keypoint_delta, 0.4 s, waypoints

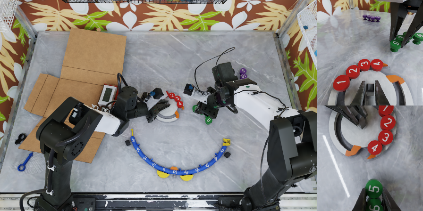R 155 807 354, -41 90 14, 37 3 93, 24. L 33 817 376, 87 34 35, 37 1 -93, 11. Camera 854, 0 91 41, 100 0 0

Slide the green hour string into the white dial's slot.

R480482467524497582519493528 L500500501496500509504500489
